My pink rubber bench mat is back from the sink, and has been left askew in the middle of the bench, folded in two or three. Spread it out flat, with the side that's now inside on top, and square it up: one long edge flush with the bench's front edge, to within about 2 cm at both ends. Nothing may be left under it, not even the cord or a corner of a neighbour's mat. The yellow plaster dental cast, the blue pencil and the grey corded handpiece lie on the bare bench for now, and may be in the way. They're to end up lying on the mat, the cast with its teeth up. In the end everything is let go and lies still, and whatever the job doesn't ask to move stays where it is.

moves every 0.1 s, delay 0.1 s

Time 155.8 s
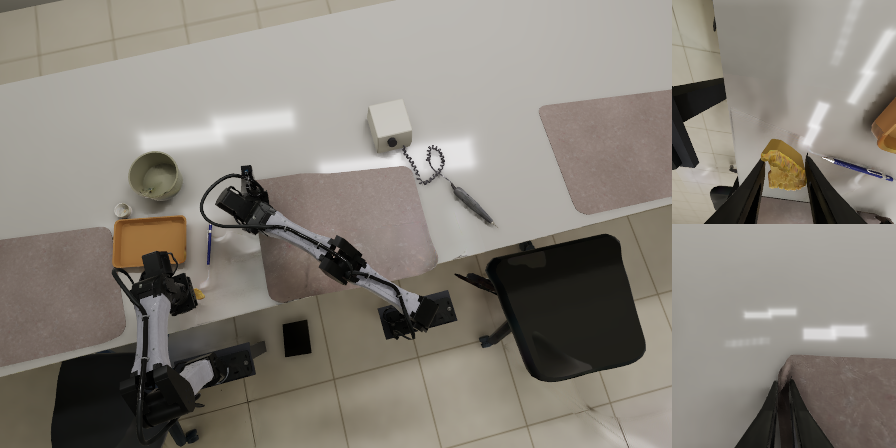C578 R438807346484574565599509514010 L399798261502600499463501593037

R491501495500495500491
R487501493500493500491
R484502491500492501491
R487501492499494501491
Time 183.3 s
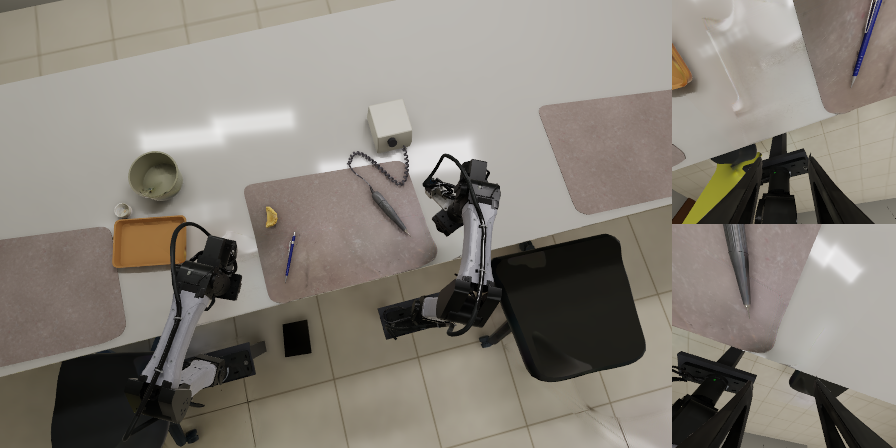C578 R582776311500600498579501561061 L431776268500600498599500483044

hold
hold
hold
hold
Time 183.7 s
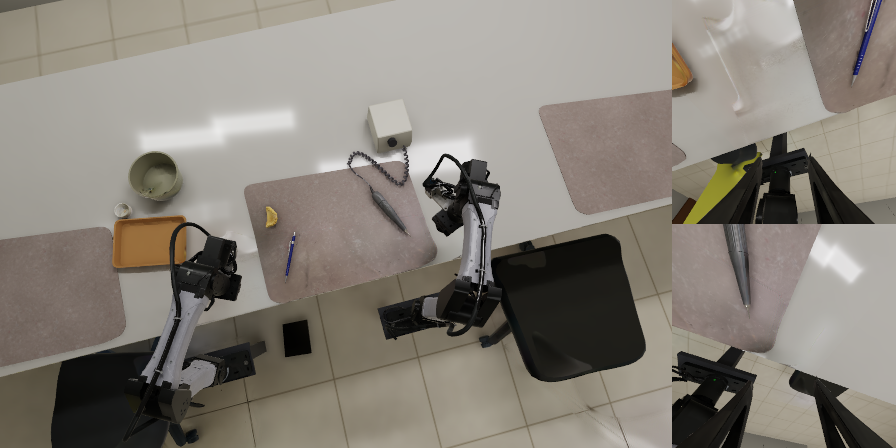C578 R582776311500600498579501561061 L431776267500600498598500482044

hold
hold
hold
hold
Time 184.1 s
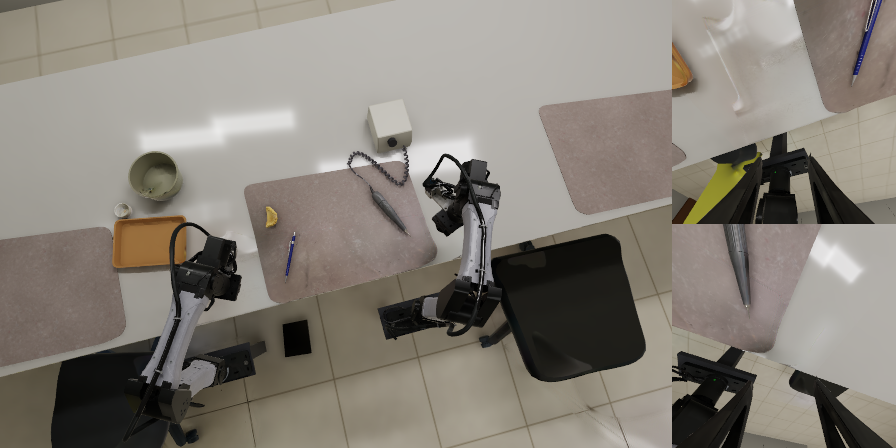C578 R582776311500600498579501561061 L431776267500600498598500482044

hold
hold
hold
hold
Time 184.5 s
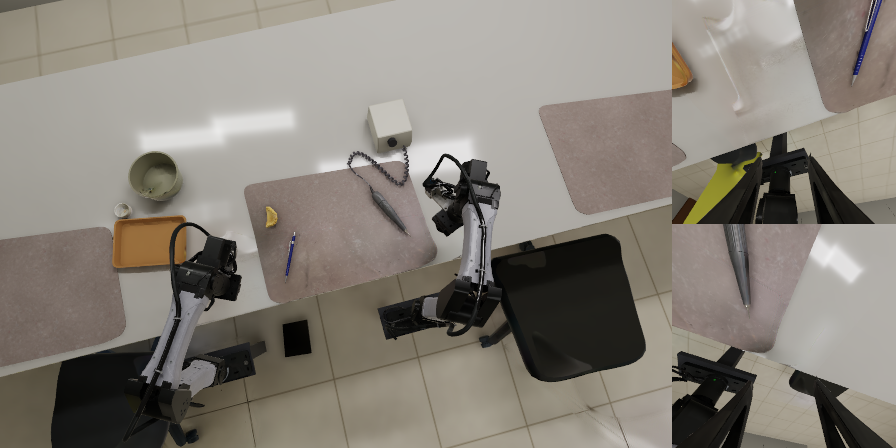C578 R582776311500600498579501561061 L431776267500600498598500482044

done
